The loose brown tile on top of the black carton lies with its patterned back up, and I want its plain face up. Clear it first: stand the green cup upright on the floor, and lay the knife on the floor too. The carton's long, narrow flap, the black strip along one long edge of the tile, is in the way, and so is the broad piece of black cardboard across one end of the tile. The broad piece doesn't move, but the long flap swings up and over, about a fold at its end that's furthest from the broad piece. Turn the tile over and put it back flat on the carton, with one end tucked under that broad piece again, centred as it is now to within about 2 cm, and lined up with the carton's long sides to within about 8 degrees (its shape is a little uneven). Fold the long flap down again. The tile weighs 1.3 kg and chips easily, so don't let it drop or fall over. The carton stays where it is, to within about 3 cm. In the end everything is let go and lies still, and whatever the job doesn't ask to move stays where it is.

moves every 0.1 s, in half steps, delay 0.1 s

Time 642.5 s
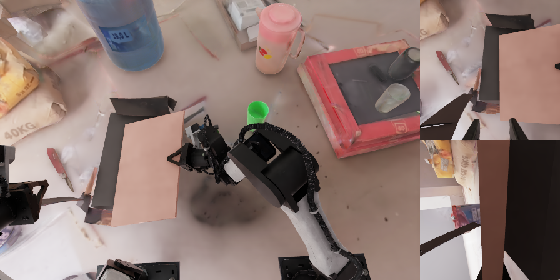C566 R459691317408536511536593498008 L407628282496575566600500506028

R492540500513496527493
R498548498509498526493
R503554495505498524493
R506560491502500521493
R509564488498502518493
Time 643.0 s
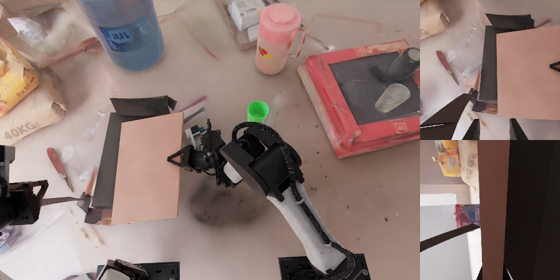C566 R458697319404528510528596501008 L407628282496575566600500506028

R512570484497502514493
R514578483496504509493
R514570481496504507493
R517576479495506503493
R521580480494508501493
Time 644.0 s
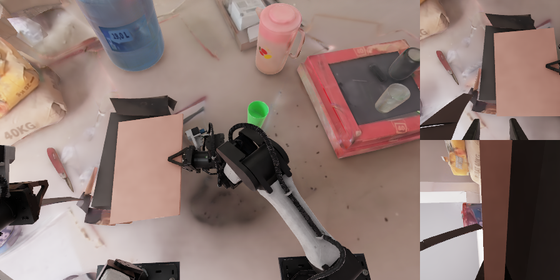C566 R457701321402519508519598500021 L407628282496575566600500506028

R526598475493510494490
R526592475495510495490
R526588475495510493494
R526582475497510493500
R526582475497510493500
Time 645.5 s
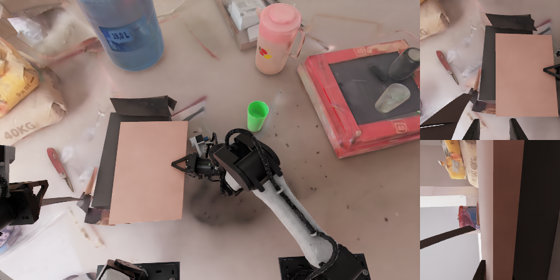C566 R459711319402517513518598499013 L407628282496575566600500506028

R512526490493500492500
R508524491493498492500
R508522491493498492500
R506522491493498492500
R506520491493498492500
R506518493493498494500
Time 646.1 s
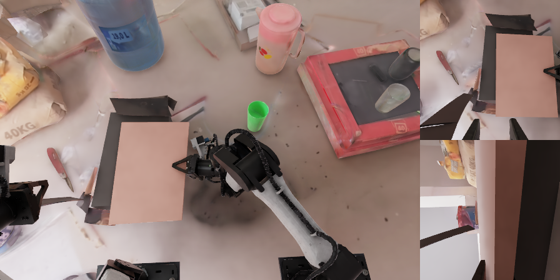C566 R459711318402518513518598499014 L407628282496575566600500506028

R505518495493498494500
R503518495493498494500
R503516495495498495500
R503514495495498495500
R503514495495498497500
R503512495495498497507
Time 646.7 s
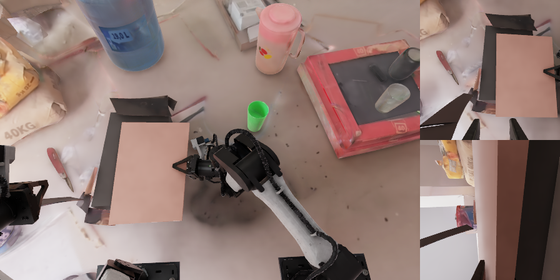C566 R460712318403519512519598499015 L407628282496575566600500506028

R503510495495500497500
R503510495495500497500
R503510495
R503510497
R503508497
R503506497
R503506497
R503506497
R501506496
R500506498
R500506498
R500506498
R503506497
R501504496
R500504498
R502492519501506504490
R504482538505514507490
R512472560510522512490
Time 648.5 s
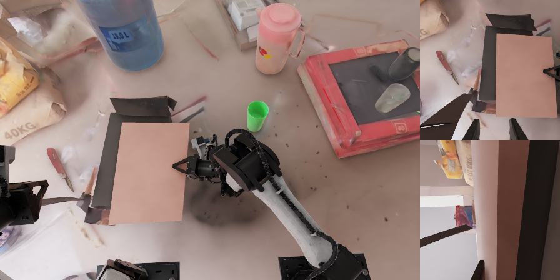C566 R460712318403520512520598499016 L407628282496575566600500506028

R517462585513532517490
R516464596511532515490
R515462603512532513490
R514462615512532511490
R514462628510534508490
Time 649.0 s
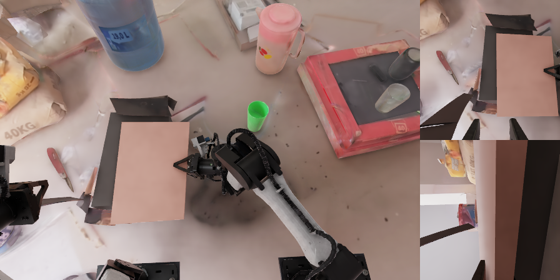C566 R460712320402515509515599499014 L407628282496575566600500506028

R514462636511536506490
R515462642511540504490
R513468630511540504490
R512472615510542502490
R509480592508538502490
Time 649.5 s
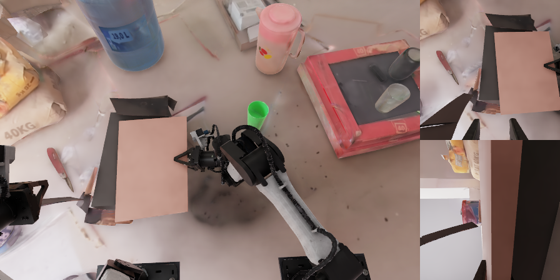C566 R460711325401513504513599500012 L407628282496575566600500506028

R506486577504536499490
R504490568502532498490
R503492562502528498490
R502496556500526498490
R500498549500524498490
R499500545498522498490
R500502541498520498490
R499504535497518497490
R497506532497518497490
R497506532497518497490
R497506532497518497490
R497506532497518497490
R497506532497518497490
R497506532497518497490
R497506532497518497490
R498504530497518495490
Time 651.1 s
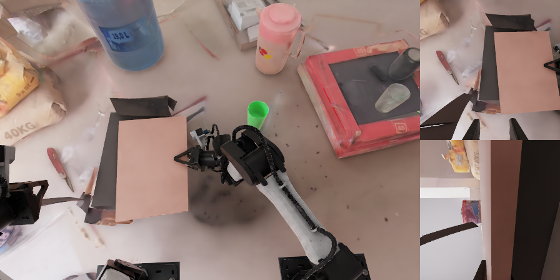C566 R460711325401513504513599500012 L407628282496575566600500506028

R498504530497518495490
R500504531497518495490
R500504531497518495490
R500504531497518495490
R500504531497518495490
R502504531497518495490
R510498551502524498490
R518492571508532500490
R522486590510540500490
R528482610512550501490
R531480621512556501490
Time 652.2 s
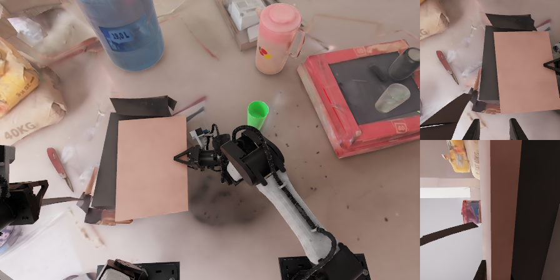C566 R460711325401513504513599500012 L407628282496575566600500506028

R534478630512560501490
R539478635512564501490
R542480640512566501490
R543482634512566501490
R543480632512564501490
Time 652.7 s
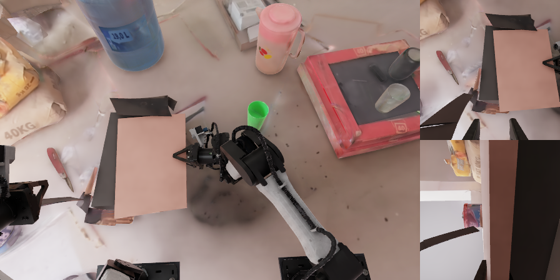C566 R459711328401512506512599500011 L407628282496575566600500506028

R537488606508554500490
R529492586506544499490
R524496571504538499490
R524496571504538499490
R520500559504532499490
R518502549502528498490
R516504542502526498490
R514504538500524498490
R514506532500520498490
R511508527500518498490
R510510521498516498490
R509510516498514498490
R507510514498514498490
R507510514498514498490
R509510514498514498490
R509510514498514498490
R507510514498514498490
R507510514498514498490
R509510514498512498490
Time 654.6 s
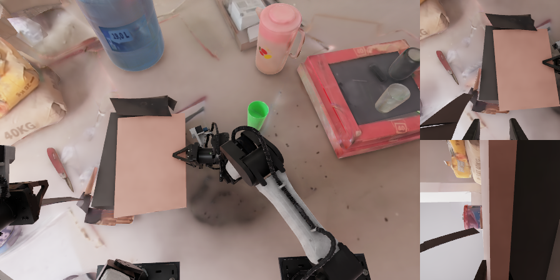C566 R459711328401512507512599500011 L407628282496575566600500506028

R509510514498512498490
R509510516498510498490
R511508517498510498490
R511508517498510498490
R511508517498510498490
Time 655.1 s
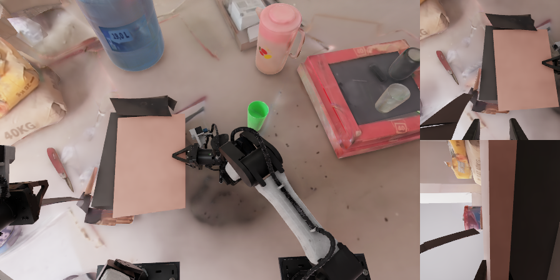C566 R458711328401511508511599499011 L407628282496575566600500506028

R509508516498510498490
R509508516498510498490
R509508516498510498540 L504498493502488500500
R509508516498510498540 L508498483502478498500
R522490501506498491533 L514498472504462499500
R527460481519480488506 L514496464506452499500
R549452474518474475500 L508496461506444499500
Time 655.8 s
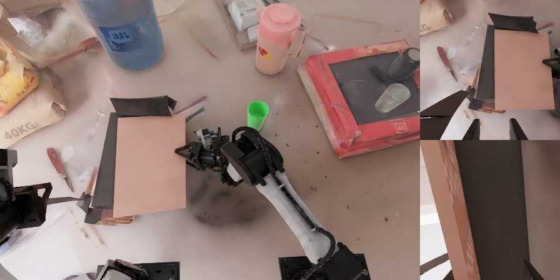C566 R465718332406526523522596483057 L411628279487574566598499520028

R558446465519466467500 L502498460506440499500
R500500500500500500500 L500500500500500500500
R500500500500500500500 L500500500500500500500
R470500496507494516500 L497500505
R452450475521472519500 L502492500
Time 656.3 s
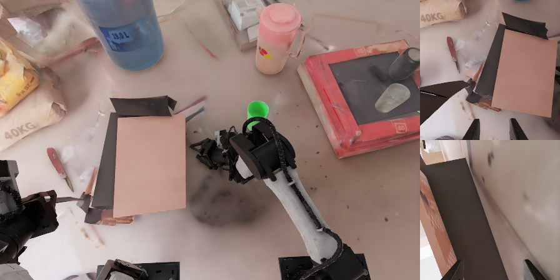C566 R475724338415539535527590466055 L412629276482574564595497530028

R431450467527462516500 L504488499
R432450463529460516500 L502492500
R434452465529460516500 L502492500
R437452460527460516500 L502492500
R437452458527458516500 L500494500
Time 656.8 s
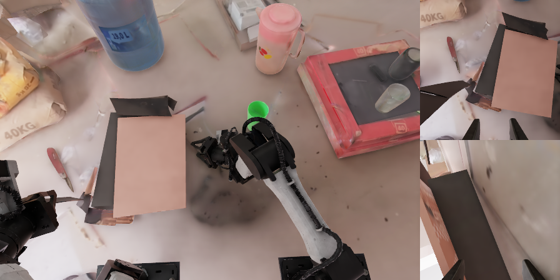C566 R475724340416540538526590464055 L412628276481574565595498530028

R438452456527458516500 L500496500
R438452456530458514500
R438452456530456514500
R444436453535450509515 L501496494502492500500
R454420449540444504515 L501496484504484501500
R465404442548434496509 L502498472504472501500
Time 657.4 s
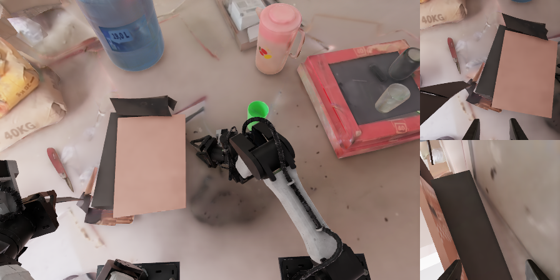C566 R475722340417541537529590467069 L413626275477571566595500533028

R475388435552426488500 L502506462505462497500
R476366442559418490500 L501518457504456493500
R458368456556424504500 L497522467500464490500
R435366470555430522500 L494522478496476489500
R414364480552434536500 L491522486494486491500
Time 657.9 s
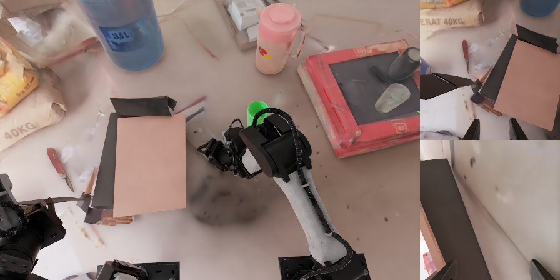C566 R485723333425560528553580472070 L414624271466567566588499547028

R407362484549438539500 L490524488493488492500
R409362485547442541500 L492522490493490492500
R409362487546442543500 L492522490493492492500
R412362491544446542500 L493518492495494495500
R418372493542450542500 L495514495495496495500
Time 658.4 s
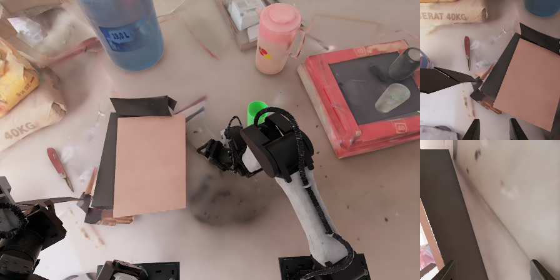C566 R483720333422558525554582480070 L413626270465569563586498550028

R442370486545446530500 L497510483498484498500
R466386478545442520525 L498506471502478498500
R486402470543440507525 L498506461506474501500
R494440454539438500513 L495506458507480504500
R502478443532440495500 L498508463507490504500
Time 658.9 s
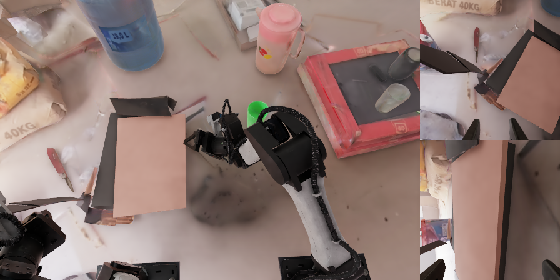C566 R476701334416551520554583515093 L411629263455570556576496565028

R505504438528440494500 L498512471509502504500
R502506441528440494500 L501512476509510506500
R495494448531440496500 L495512485512512509500
R489482457535440499500 L489510494516512512500
R483474466536440502500 L476506507521506515500
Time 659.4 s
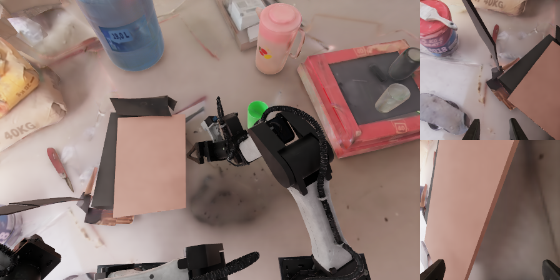C566 R481707326423563507560568542093 L407633253450569552567493574028

R482474470536442502500 L464498517524500520500
R480478467536442502500 L447490519526492524500
R481484465535444499500 L435482517527482528500
R483486466535446499500 L431474518528480531500
R482486470535446499500 L427472517529478529500
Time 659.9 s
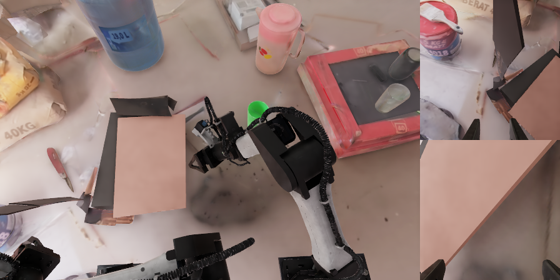C566 R482708322430572499550550570093 L400639254442560555560486579028

R483484472535448499500 L425468515527474528500
R481484473535448499500 L425466517524472530500
R481484475535448499500 L425462517522470531500
R481486475533448499500 L423458516522468533500
R481488475531450498500 L437452509516476530500
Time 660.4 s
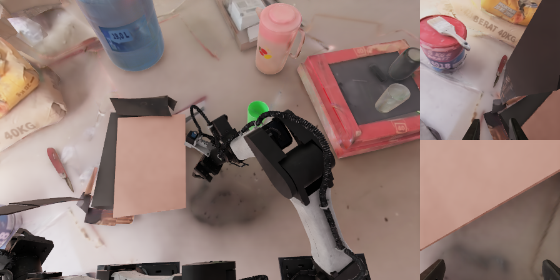C566 R483709317441581497533528590093 L390641258431548553549478584028

R481488475531450498500 L455450501511482527500
R481488475531450500500 L468450495508488522500
R481490473531450500500 L480460500504496519500
R484494470529452498500 L485466503503500517500
R489498465528452496500 L489470506501502516500
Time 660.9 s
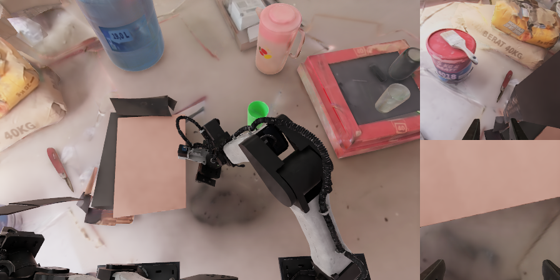C566 R482709315451587501510504599093 L385638257424542549543477587028

R488506463523456497500 L491476504499502512500
R483512466521458498500 L495482505500502510500
R471520471512468502500 L497490503499502506500
R462524478507476508500 L500494502
R459526481500484510500
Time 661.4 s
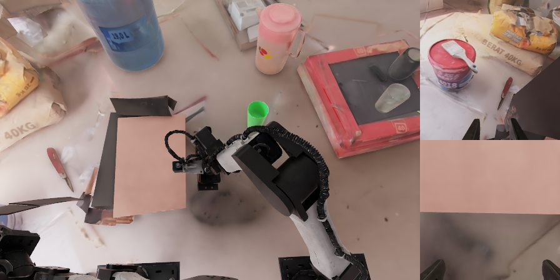C566 R482711312460591506489489599093 L384635258422537550545479587028

R458530487497488514500
R457534489495490515500
R460538487493492515500
R458536487490492516500
R456534487490492518500
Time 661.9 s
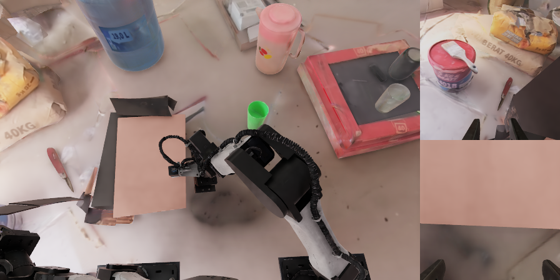C566 R479714311462592507486487598093 L384635258422537550545479587028

R455532488492494519500
R460532485490494518500
R464528484490494518500
R466524487490496518500
R468522487490496518500
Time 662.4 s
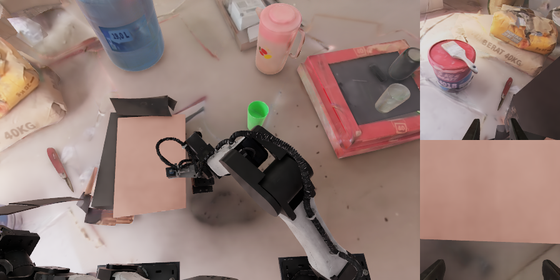C566 R478715311462592507485487598093 L384635258422537550545479587028

R470522487490496518500
R470522486490496518500
R470522486490496518500
R473518484488496516500
R473506484488494516500
R474494488491494514500
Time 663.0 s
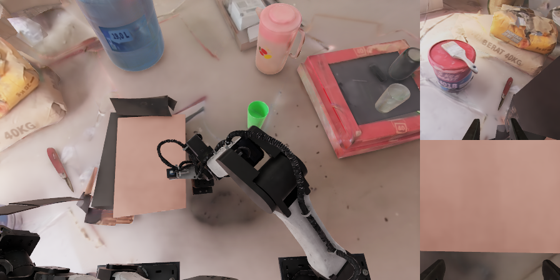C566 R477719311460591506486488598093 L384635258422537550545480587028

R478490489493496513500
R488494489494496509500
R496498491495498503500
R502500492
R503502495
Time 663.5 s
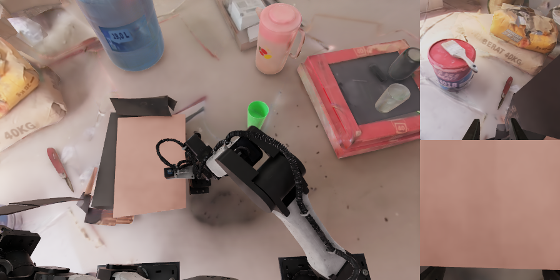C566 R473718310454589503485489598093 L384636258422538550545480587028

R503502495
R503502495
R503502495
R503502495
R503502495
R503502495
R503502495
R503502495
R504508501491510494500 L499496512
R507512508484520490500 L499494522
R507518516480530488500 L499490533500500498500
R510522521477534485500 L493486531
R495506522485526495500 L489480543498496498500
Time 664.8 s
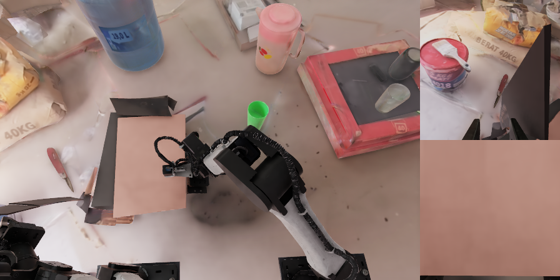C566 R472720311458591498494499600093 L386635265425539554551481584028

R481490523493516503500 L488482557497498495500
R468476524502510511500 L487480569495500497500
R457466530507506516500 L485478572494500499500
R448458534508504520500 L482474568496500501500
R437450536511502525500 L479474571496502501500
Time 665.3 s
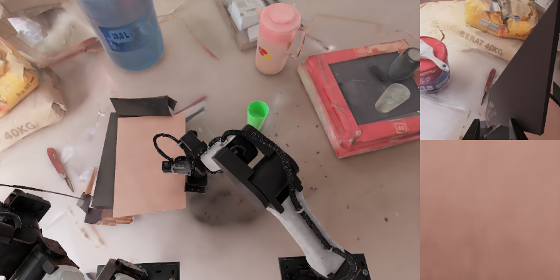C566 R472720311460591497498503600093 L388635280434547559559484579028

R430444540513500527500 L480476575497504503500
R423438543514500532500 L484480583497506503500
R425438543514500530500 L486480556
R423438545516500530500 L486484558501500504500
R423438547518500530500 L484488566501504504500
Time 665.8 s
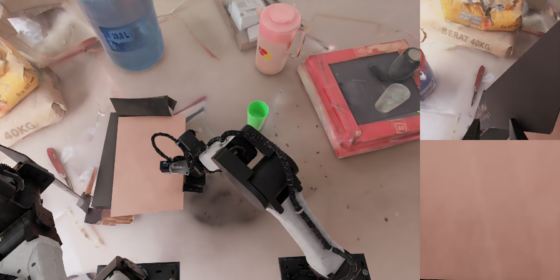C566 R471719310458591495497504600093 L388635295441553561566488574028

R418436550518500532500 L488494587498510502500
R420436550520500533500 L487492563
R413436551520500531500 L489496563501506504500
R411436553520500531500 L489502569501506504500
R405436553520500531500 L491510588497512503500
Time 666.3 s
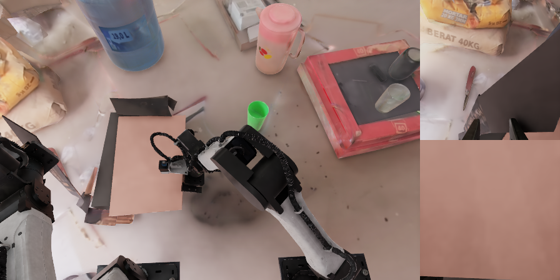C566 R469718310458591494498506600093 L388637307447557563572490569028

R409438554522498531500 L490506567499508504500
R407440554522498531500 L489508563499508506500
R400440554522498531500 L489514569499512506500
R394440555524496532500 L492524586495516505500
R399442552524496532500 L494518566497514505500
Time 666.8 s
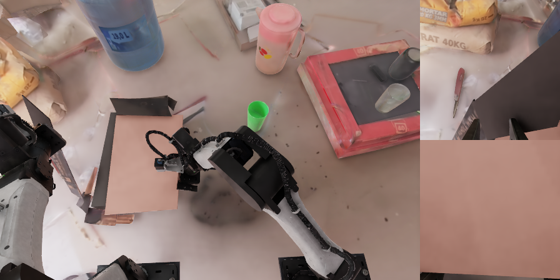C566 R465718311458590494499507600094 L388642320454561565578492562028

R399442550524496532500 L496522565497514505500
R399442550524496530500 L498528569497514505500
R395442551524496530500 L498540585495518503500
R402442549524496530500 L500534566495514503500
R402442547524496530500 L502538560496512501500
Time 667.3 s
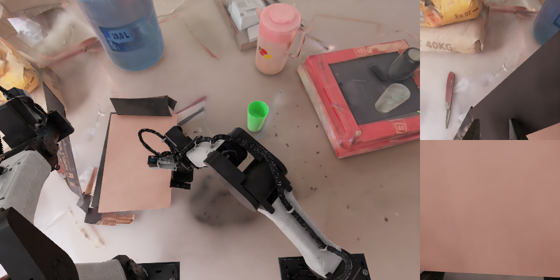C566 R460717313457590494500507600094 L388650332460566564583496556028

R400442546525496528500 L503542564496512501500
R396442547525496528500 L502556576492514498500
R400442546524496530500 L504548558494510499500
R406442546524496530500 L505552552492510498500
R403442545524496532500 L505558552492510498500
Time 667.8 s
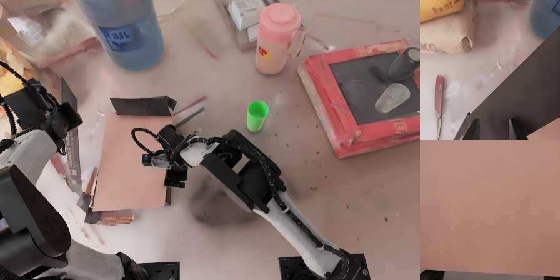C566 R457717314459591493500508600094 L388658343465570563586498551028

R396440545526496532500 L505574562489512496500
R396440545527494534500 L507566544489510496500
R392440547529494537500 L511572537489510496500
R386440547529494539500 L511576535487510495500
R381438548529494539500 L512590541483510494500
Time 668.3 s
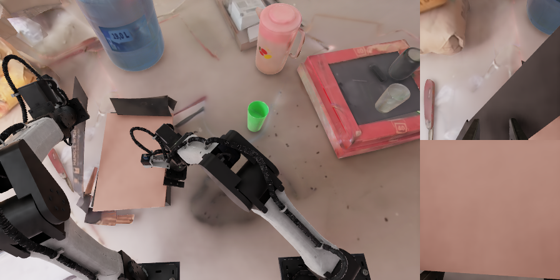C566 R457717314462592492501509600094 L387667351469573561588499547028

R403458545528496533500 L514606538481512492500
R421476543525498528500 L517614528477512491500
R432486541526500524500 L515606517479512492500
R456500534523502517500 L516598514481510492500
R482514527520502512500 L516594510481510492500
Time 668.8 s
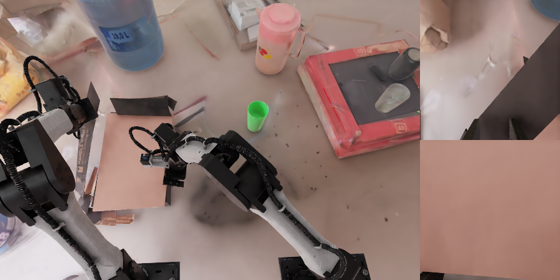C566 R457718314463593491501510599094 L387684358474579555591501541028

R508526522517504506500 L518596510481512492500
R508524520516504503500 L518578504483510492500
R530496521514504503500 L519578496483508492500
R550470525514506503500 L520578494483508492500
R558454525512506502500 L519578498485508493500
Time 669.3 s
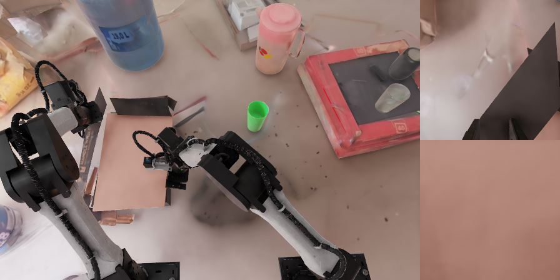C566 R464724309465593490501512599094 L387693361477582552593502538028

R543410540518508512500 L520584494485508493500
R523378554524508521500 L523584489485508493500
R512384550524508521500 L521574490487506493500
R508386540522508523500 L520572492487506493500
R510392529518510522500 L518570494487506493500
